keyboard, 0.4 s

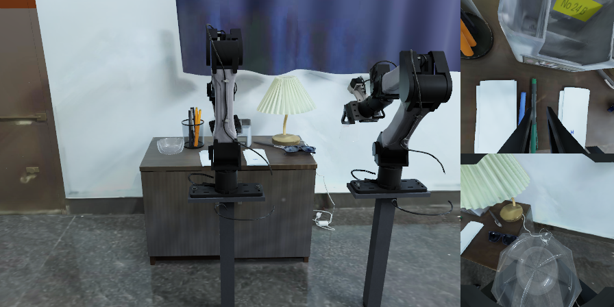R 410 378 1329, -25 59 77, 96 1 30, 60. L -11 468 1368, 12 88 46, 97 -21 15, 23. Camera 691, 0 35 94, 100 1 0

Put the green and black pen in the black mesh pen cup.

R> x11 L> a1 f9 k1 j3
